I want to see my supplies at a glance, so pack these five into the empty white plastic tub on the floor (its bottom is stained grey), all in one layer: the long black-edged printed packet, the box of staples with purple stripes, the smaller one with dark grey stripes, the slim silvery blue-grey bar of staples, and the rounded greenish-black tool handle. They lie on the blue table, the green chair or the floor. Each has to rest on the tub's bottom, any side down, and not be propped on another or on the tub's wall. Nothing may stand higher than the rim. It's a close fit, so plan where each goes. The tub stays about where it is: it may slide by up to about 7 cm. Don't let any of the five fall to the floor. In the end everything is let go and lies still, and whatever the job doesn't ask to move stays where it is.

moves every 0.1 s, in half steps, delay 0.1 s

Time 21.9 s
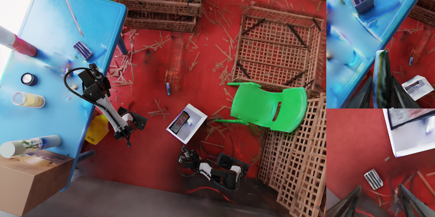C586 R545855180475595517578509561078 L414754306488591539596501527036

R527548421504444485500 L585504525501530491490
R537572430505446481500 L583508521499530492490
R546590439508448477500 L583512521497530493490
R544604460508450477500 L581520518494530492490
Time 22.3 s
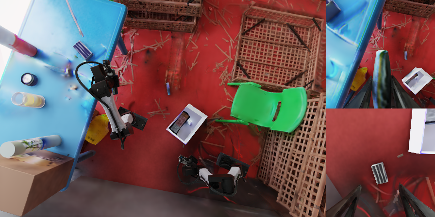C586 R544859168472595511559508580078 L429755311498592539600499506036

R535606474509454481500 L579526516492530492490
R523590488508462483500 L576534511491530495490
R518570492507470486500 L575540507492532497490
R515548494504480490500 L573542497495532498490
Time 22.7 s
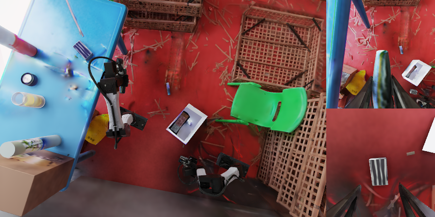C586 R547871164476597509543502590078 L442761313508594534599497486036

R516536496503486492500 L570542492497532497490
R518530497503490492500 L569540484499532498490
R520530496503492492500 L569536479504534498490
R521530498502494490500 L570532475506534498490
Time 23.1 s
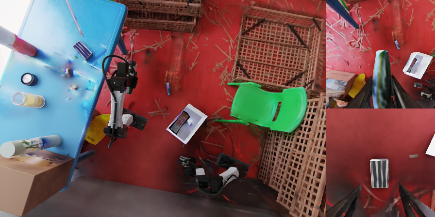C586 R546873163475597508539502592078 L455770312514595529594496467036

R523530497502494490500 L567532474503534497490
R519524498503494492500 L566534472503536497490
R510514498502496495500 L566534472503536497490
R504506498 L567534469503538497490
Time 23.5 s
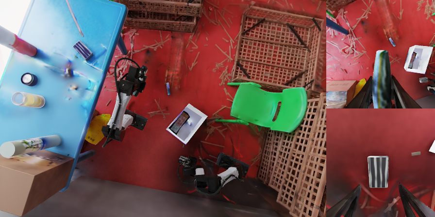C586 R549876163479597508536500593078 L466777308520595526586496448036

L569534468503538497490
L567534467503538497490
L566534465503538497490
L566534465503538497490
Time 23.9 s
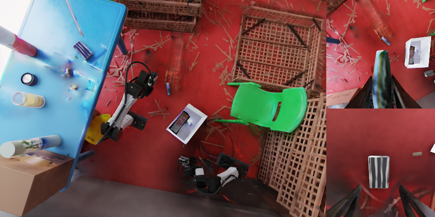C586 R548876163479597508536500593078 L478785303525594522573497431036

L566534465501538497490
L566538465500538500490
L568544465500538500490
L560542468498534501490
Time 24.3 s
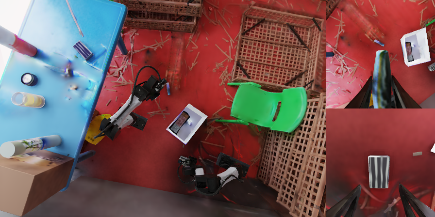C586 R548876163479597508536500593078 L488790298529594519558498419036

L558542469498534501490
L563542469500536500490
L560540468500534500490
L559542464501534502490
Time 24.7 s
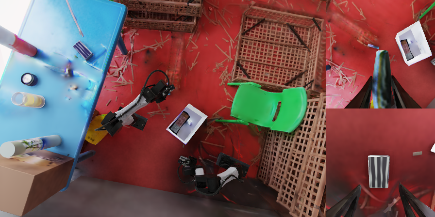C586 R549876163479597508536500593078 L498798294532594514542500409036

L561542465501536502490
L558540467501534502490
L557542469501534502490
L560542468503534501490
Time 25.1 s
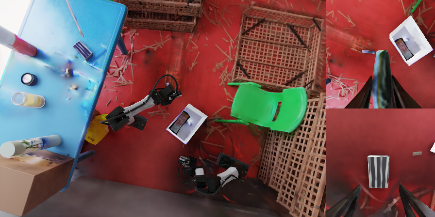C586 R549876163479597509536499593078 L510806288534594509522501402036

L564544466503536501490
L566544465503536501490
L569540468504534498490
L573534471505534496490
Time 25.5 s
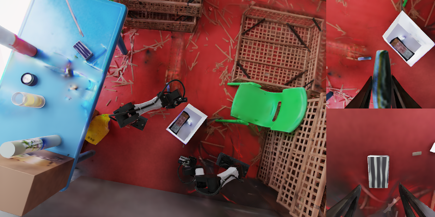C586 R549876163479597509536499593078 L519815282533594504504503400036

L580526474507534495490
L585524475506534493490
L587526474506534493490
L585528475506534493490
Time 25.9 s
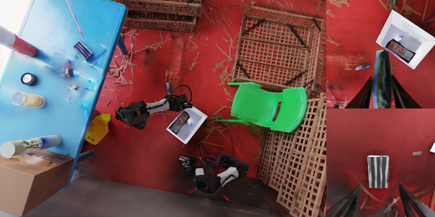C586 R549876163479597509536499593078 L529823277533594501486505401036

L584530473506534493490
L584528473504532494490
L585530470504532494490
L588530471506530493490
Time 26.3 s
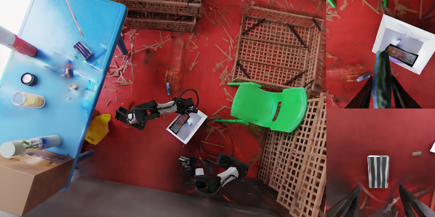C586 R549876163479597509536499593078 L540831272533594498470508405036

L585532470506530493490
L583536471504530494490
L582538474504528494490
L580540474503528492490
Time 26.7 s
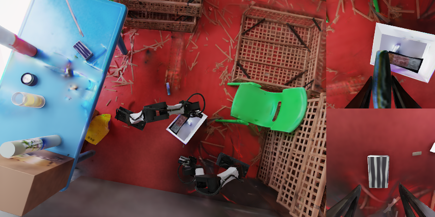C586 R549876163479597509536499593078 L551839267533594496457511410036

L571542474503526492490
L560540479503524492490
L549536481502520495490
L542528486502518495490
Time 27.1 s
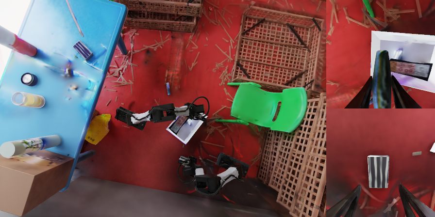C586 R549876163479597509536499593078 L560848263533594494447514416036

L541522489501514493490
L535510491501512493490
L530510494499510494490
L524510496499508494490
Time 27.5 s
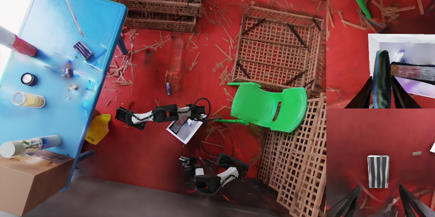C586 R549876163479597509536499593078 L563852262533594494442515420036

L523512497499508494490
L520514496498508496490
L520514496498508496490
L520514496498508496490
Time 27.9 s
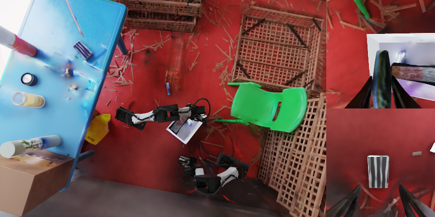C586 R549876163479597509536499593078 L563855262533594494440516421036

L522506495499506494490
L522500495498504494490
L520496496498504494490
L518496497498504496490
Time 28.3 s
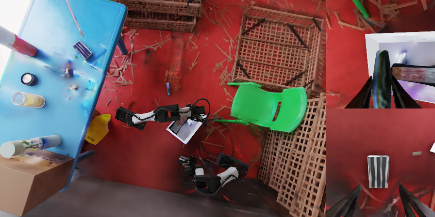C586 R549876163479597509536499593078 L563857262533594494439517422036

L518496497
L518496497
L514498496
L507500495
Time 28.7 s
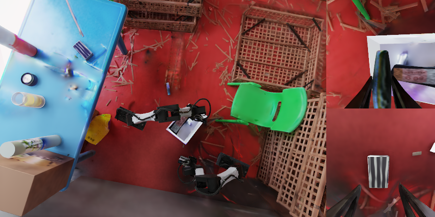C586 R549876163479597509536499593078 L565856262535594494439518423036

L503502497
hold
hold
hold
